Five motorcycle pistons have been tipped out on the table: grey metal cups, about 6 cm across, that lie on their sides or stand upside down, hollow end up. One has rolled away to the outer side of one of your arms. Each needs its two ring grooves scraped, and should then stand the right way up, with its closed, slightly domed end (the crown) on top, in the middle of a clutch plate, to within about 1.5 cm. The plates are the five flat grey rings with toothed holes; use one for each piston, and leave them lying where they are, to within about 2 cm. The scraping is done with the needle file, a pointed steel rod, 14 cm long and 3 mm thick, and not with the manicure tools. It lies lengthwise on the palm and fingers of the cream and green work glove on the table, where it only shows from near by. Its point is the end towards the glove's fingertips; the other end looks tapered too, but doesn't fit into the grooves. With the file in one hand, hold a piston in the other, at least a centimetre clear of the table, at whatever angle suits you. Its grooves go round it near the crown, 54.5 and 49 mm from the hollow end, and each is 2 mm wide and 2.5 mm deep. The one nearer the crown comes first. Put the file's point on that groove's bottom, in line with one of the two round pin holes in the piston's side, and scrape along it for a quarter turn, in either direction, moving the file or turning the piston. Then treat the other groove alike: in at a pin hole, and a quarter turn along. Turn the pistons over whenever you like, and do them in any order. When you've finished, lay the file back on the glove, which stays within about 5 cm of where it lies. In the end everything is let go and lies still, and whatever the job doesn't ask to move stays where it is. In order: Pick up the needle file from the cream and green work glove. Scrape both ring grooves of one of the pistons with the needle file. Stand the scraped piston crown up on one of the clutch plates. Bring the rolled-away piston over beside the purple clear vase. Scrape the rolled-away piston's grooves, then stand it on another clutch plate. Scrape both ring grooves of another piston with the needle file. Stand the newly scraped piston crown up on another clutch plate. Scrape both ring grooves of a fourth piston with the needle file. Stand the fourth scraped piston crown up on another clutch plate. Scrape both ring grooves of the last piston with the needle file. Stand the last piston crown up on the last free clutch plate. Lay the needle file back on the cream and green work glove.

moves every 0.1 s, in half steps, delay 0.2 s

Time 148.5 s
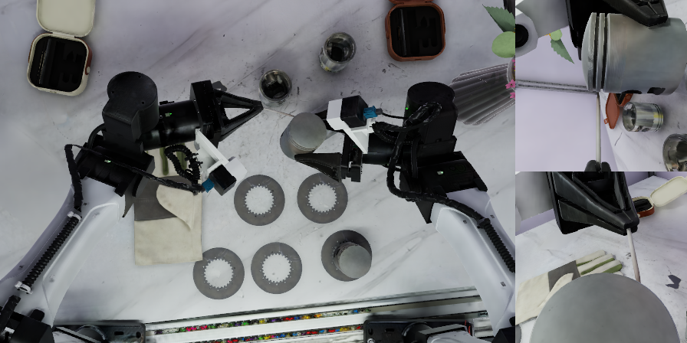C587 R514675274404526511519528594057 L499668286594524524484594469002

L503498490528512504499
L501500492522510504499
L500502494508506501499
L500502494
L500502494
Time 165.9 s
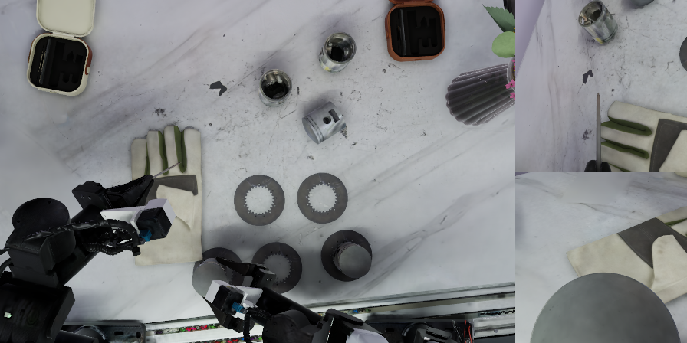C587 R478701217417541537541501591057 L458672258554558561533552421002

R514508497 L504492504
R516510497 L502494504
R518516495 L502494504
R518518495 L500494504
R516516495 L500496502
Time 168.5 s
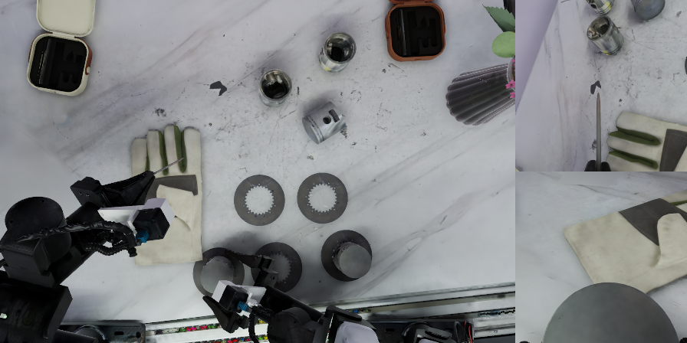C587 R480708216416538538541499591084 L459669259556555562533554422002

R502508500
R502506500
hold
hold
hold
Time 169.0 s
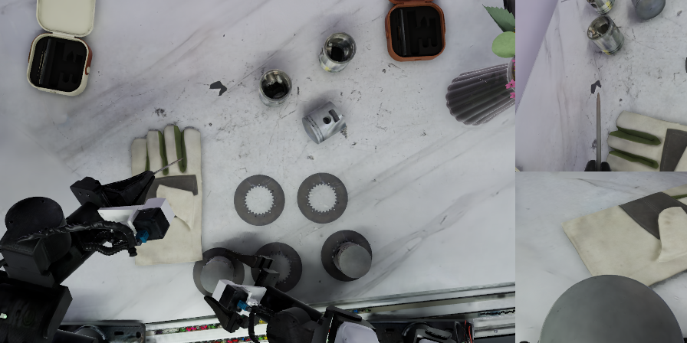C587 R480710216417541538541499591085 L459669259556555562533554422002

hold
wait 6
R537506487495500486500
R574514474492500471500
R619496467479504462500
R645486465469510458500
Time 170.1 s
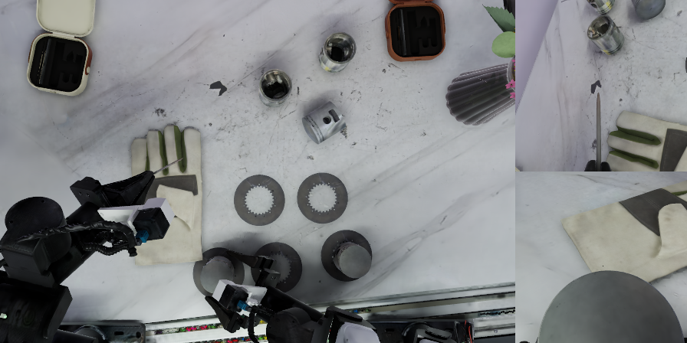C587 R483708215418543538541499591085 L459669259556555562533554422002

R638478508445528458500
R629490550423542454500
R618510587407558451500
R608508584401562458500
R601508572400562470500
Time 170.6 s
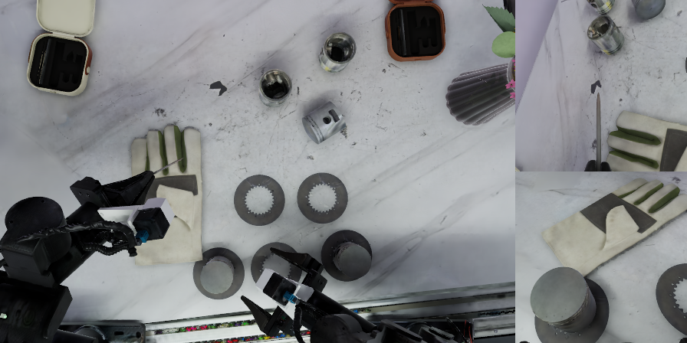C587 R502689226431558543561516577085 L459669259556555562533554422002

R593502569401566478500
R585504567403570487500
R580502562402572493500
R576504560404576497500
R574502558406578501500
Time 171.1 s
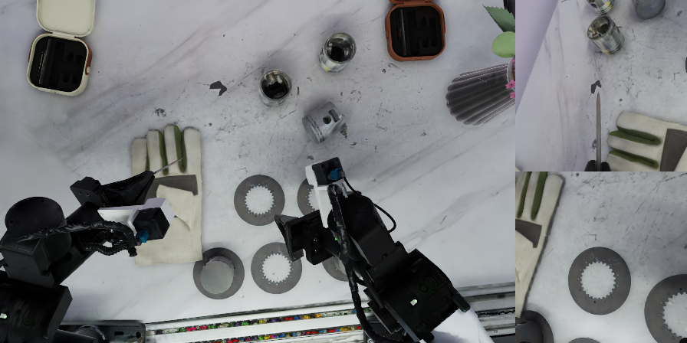C587 R519683252456584533590538523085 L459669259556555562533554422002

R568504555407580505500
R564506551407582507500
R560508553411582511500
R558510555413582513500
R551512546425572514500
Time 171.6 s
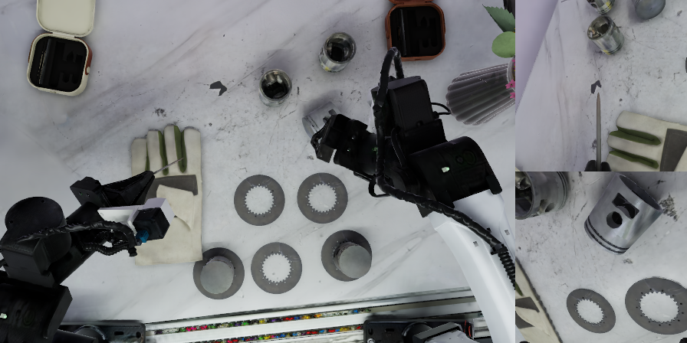C587 R532681276464593512582537456085 L459669259556555562533554422002

R541514539435562513500
R526514522451542510500
R517514515465528509500
R508514495473514506500
R503512482478508504500
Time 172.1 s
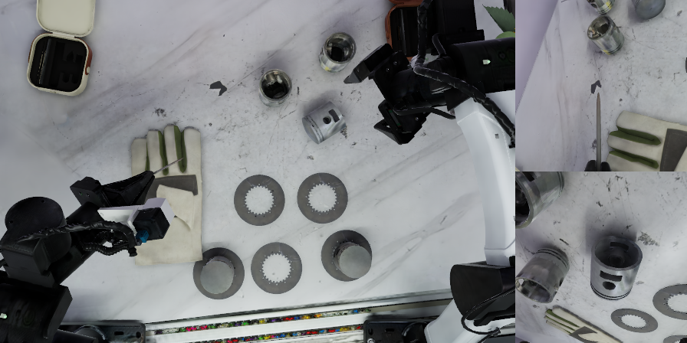C587 R542682293460592502556526421085 L459669259556555562533554422002

R500512476482504505500
R498512478484502503500
R498514480484500503500
R500514480484500503500
R499512484488500503500
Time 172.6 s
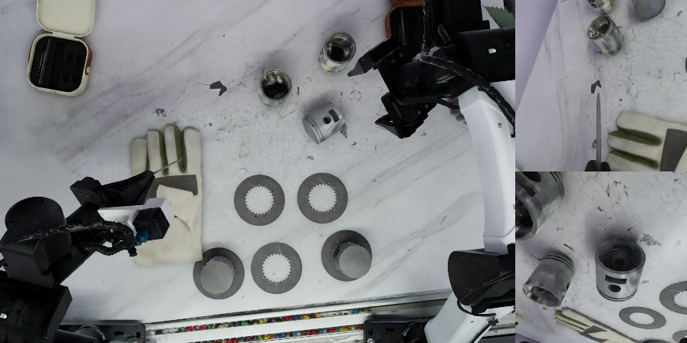C587 R542681292459591500553524419085 L459669259556555562533554422002

R501508488492500501500
R500504494
R500504496
hold
hold
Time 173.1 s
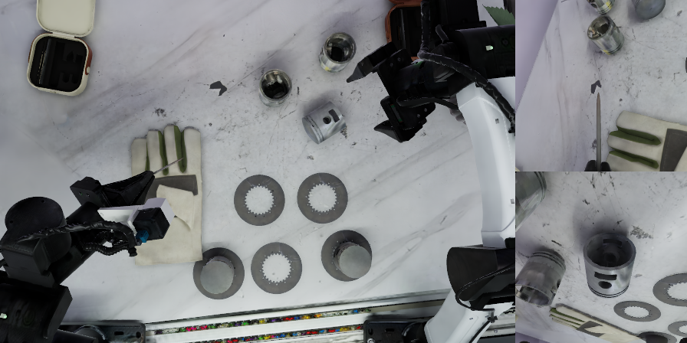C587 R542683290458591495553520417085 L459669259556555562533554422002

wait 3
R487524511506502500500
R476544522512502501500
R459572517514502503500
R446576518518502503500
R437578511518500503500
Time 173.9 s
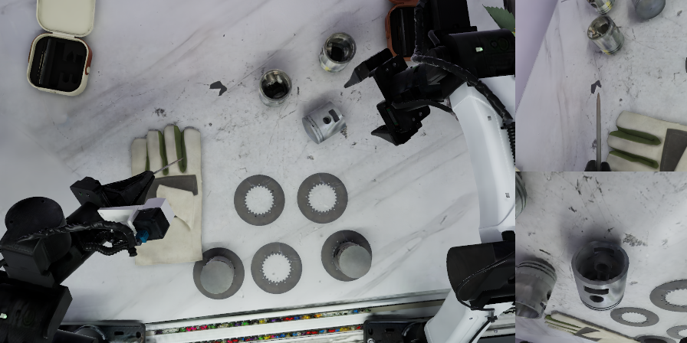C587 R542692289458591492551517416085 L459669259556555562533554422002

R435566511518498503500
R449542514518500503500
R463526513514500503500
R475510512510500501500
R481504509508500501500
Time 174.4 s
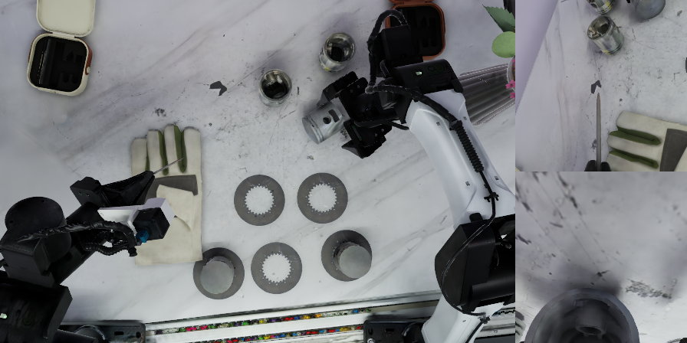C587 R533709286458591492552516416085 L459669259556555562533554422002

R485500507506498500500
R488500503
R490498503
R488496503
R490496503
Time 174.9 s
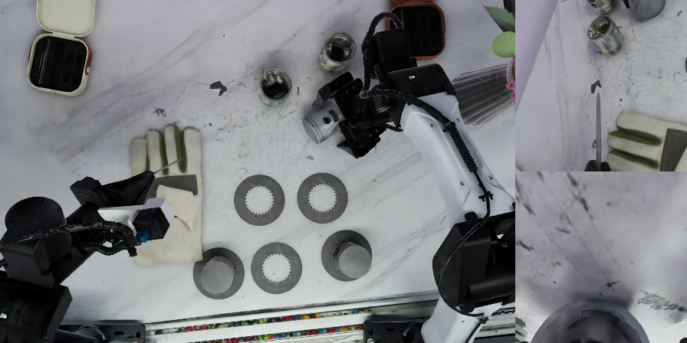C587 R532710286458590493552518416085 L459669259556555562533554422002

R490498503
R490498503
R494498504
hold
hold
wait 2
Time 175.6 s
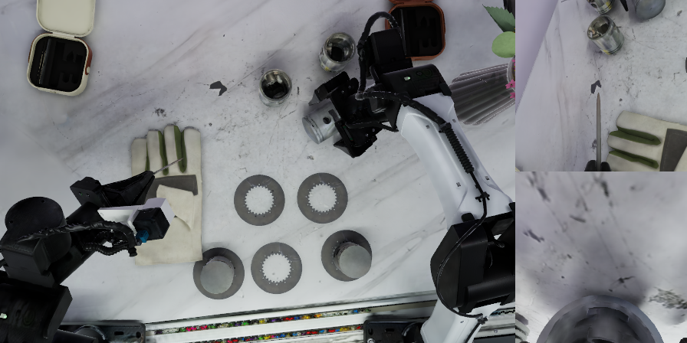C587 R530710287458590494553519417085 L459669259556555562533554422002

R502498500500500500460
R502498500500500500460
R502498500500500500460
R502498500500500500460
R502498500500500500460
R502498500500500500460
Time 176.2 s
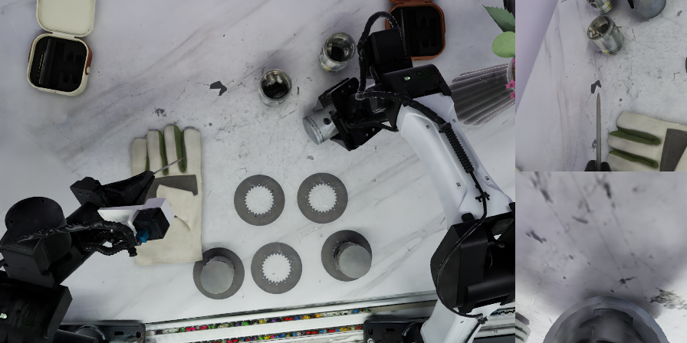C587 R530710287458590494553519417058 L459669259556555562533554422002

R500464498502496502490
R496432498504492504490
R484402503533468519490
R471380510564446533490
R466380497583432542490
R462388493593424545490
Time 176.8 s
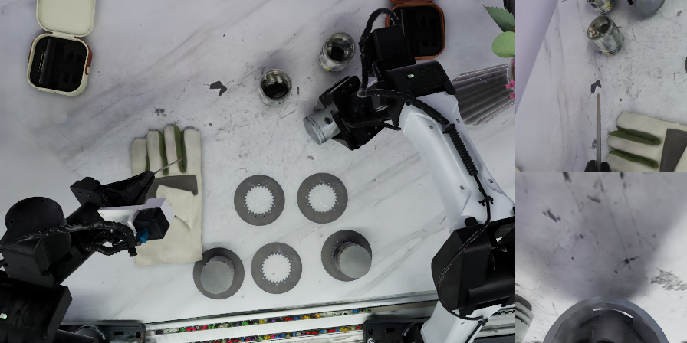C587 R530704286456589496560526424058 L459669259556555562533554422002

R462404493597424543490
R466414495599424542490
R466414495603426540490
R464408495609426538490
R464402495614428537490
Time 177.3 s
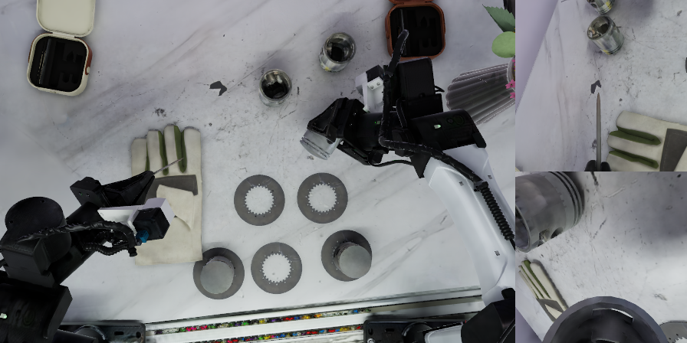C587 R526693278436576510572564475058 L459669259556555562533554422002

R464398495618430535490
R467398491616434531490 L533492511520528502499
R471402488616438529490 L564484523538556503499
R475410488602446526490 L597492537554584502499
R479418488591454523490 L615500545564600501499
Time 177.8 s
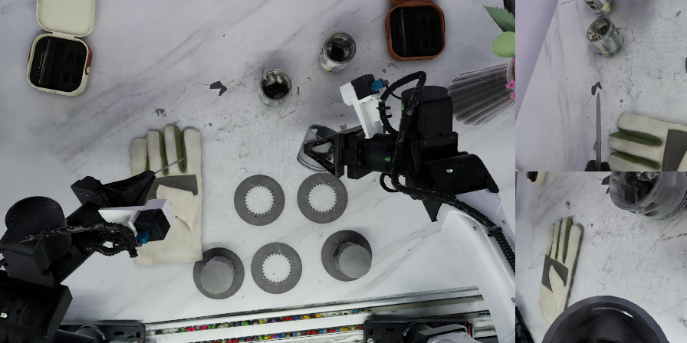C587 R522684272420557519559570540058 L461669260560553560526558422002

R483432493569466519490 L623498549573602493499
R486442493551476516490 L626486554577600488499
R490448497535484515490 L617484549565578485499
R492452501527488514490 L607488544551560484499
R492454503523490514490 L585490522531536488499
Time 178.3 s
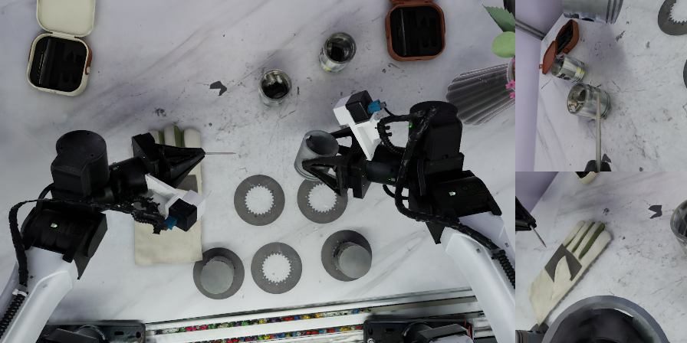C587 R520680269414547520547557568058 L481680271586541531485577437002

R494456504521492512490 L566494509517522491499
R494458502519492511490 L540490501509510493499
R494458502519492511490 L524488504506506494499
R496462502517494511490 L511490509502504494499
R496472502512496507490 L510494507
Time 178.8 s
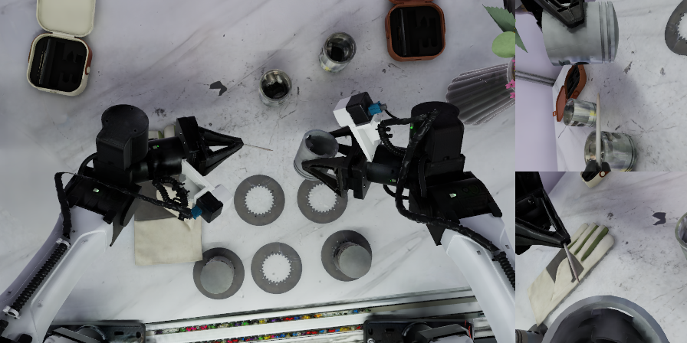C587 R519677270412544520544555571058 L492680273591535522480584450002

R498488502506498504490 L510494507
L510494507
L508496505
R502504500 L506496500
R502504500 L502498498
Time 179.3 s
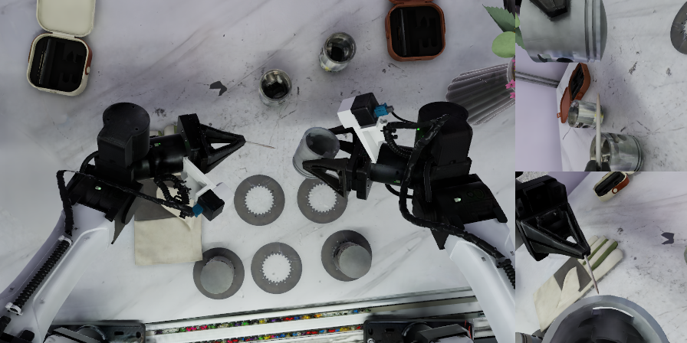C587 R519673270410539521540552576058 L492680275591534522481585450002

R502506500
R500504500
R500506500
R500504500
R500504500
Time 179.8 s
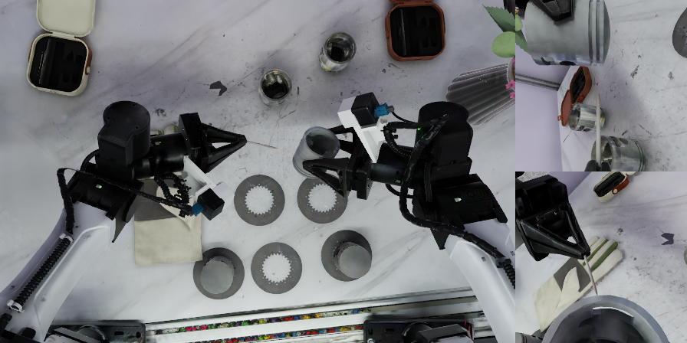C587 R519674270410539521540552575058 L493680274592533521481584450002

hold
R500504500
hold
R500504500
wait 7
L514502505
R500502500500498500490 L525504510
L535508513
L537510517
L529508514
L523506510
L514500505
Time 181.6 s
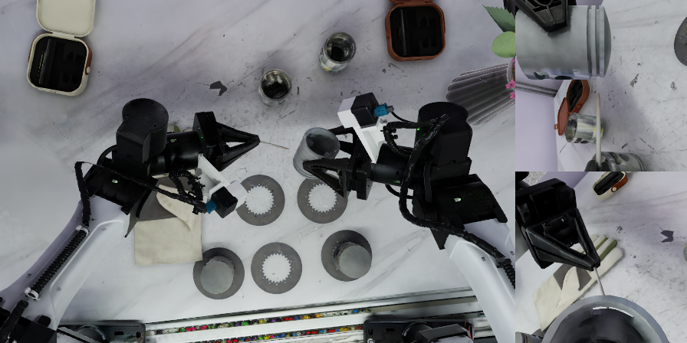C587 R519674270410539521541553575058 L499682275593533518480584449002

L506496500502496502499
R500496502
R500496500 L496498504
R500494502 L496498504
R500494500 L496498502
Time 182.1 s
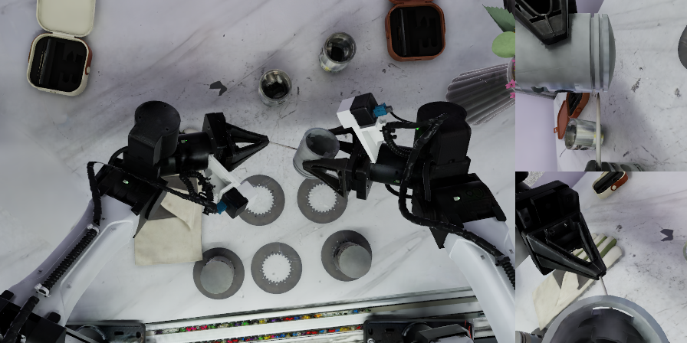C587 R519675270411540521540552575058 L502682274592533518480584450002

R500494500 L496498502
R500494500 L496498502
R500494502 L496498502
R500494502 L498496502
R500496502 L498494500
L498494500
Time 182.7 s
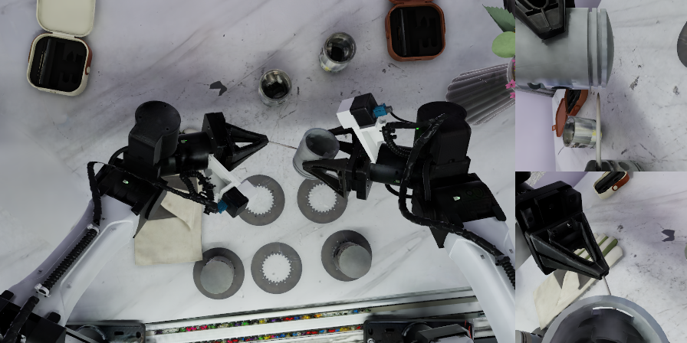C587 R519674270410539520540552576058 L501683275592535519479584449002

L500492500
L500492500
L500492500
L500496498
hold
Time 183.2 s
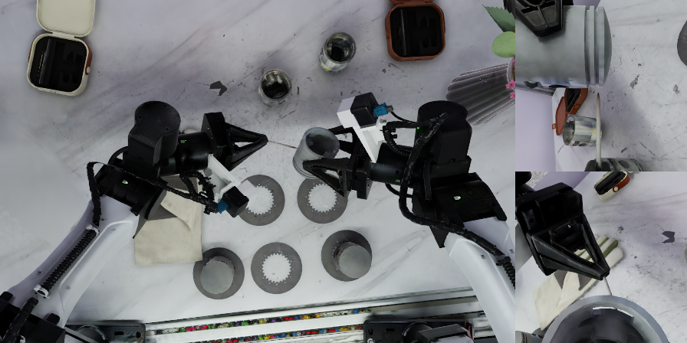C587 R519674270410539520540552576058 L501682275592535520479584449002

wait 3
L500500498504502500499
L500500498510504501499
L502500496510506501499
L502498494510506499499
L503498492506506498499
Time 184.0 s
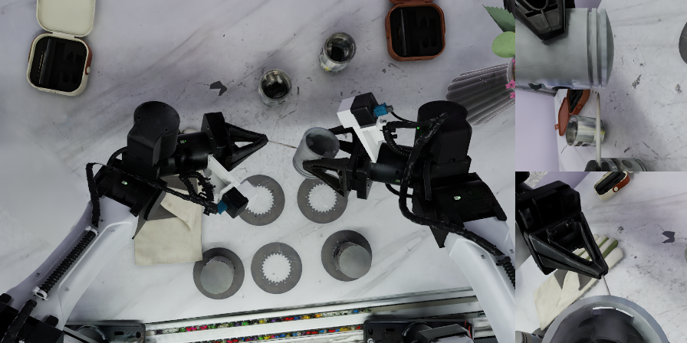C587 R519674270410539520540552576058 L501682275592534520479585452002

L503496490502508496499
L503496488512510499499
L503498490520514500499
L503498490518512499499
L503498490512510499499
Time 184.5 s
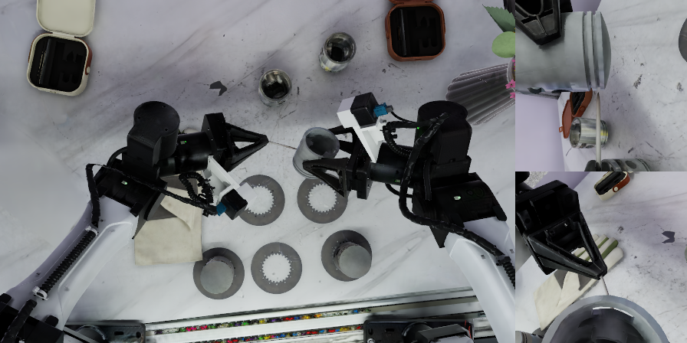C587 R519674270410539520540552576058 L501681275592534519477587457002

L503498490490504495499
L503498490471498492499
L503500492478498494499
L500500496490500497499
hold
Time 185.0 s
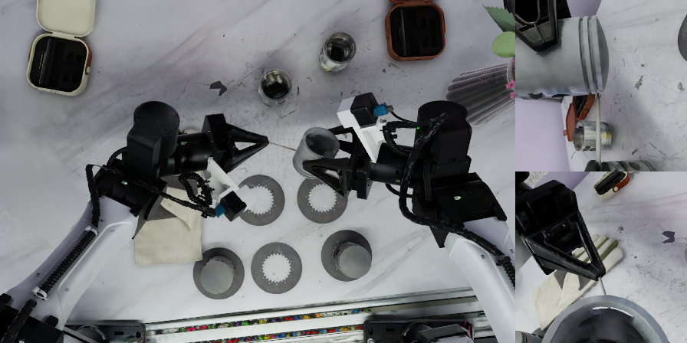C587 R519674270410539520540552576058 L501681274593533518478587455002

hold
hold
hold
hold
hold
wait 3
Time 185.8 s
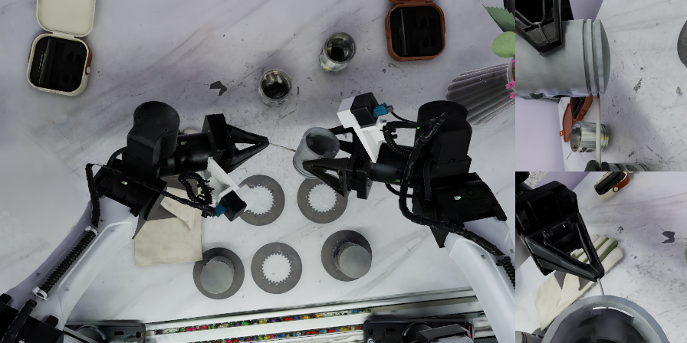C587 R519674270410539520540552576058 L501681274593533518478586455002

R500498502 L503498492492498499499
R500498504502502500490 L505496486486494499499
R502500506502504498490 L505494484488494499499
R501500508500508496490 L503494484492494499499
R503504508499512492490 L503494484498494502499
R505504508499518488490 L505494482500492504499
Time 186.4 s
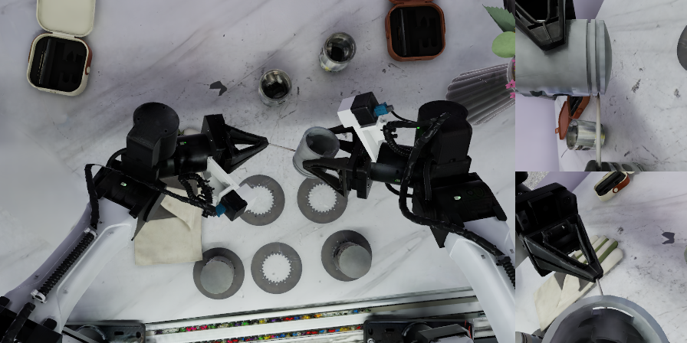C587 R519674270410539521540552575058 L501681273592534519479584450002

R507504511499524486490 L506492480502490506499
R508502507499528484490 L504492480503486508499
R504502502499528484490 L504496478501486510499
R500504500497526484490 L501502482501484510499
R500506500497526484490 L501504482499484510499
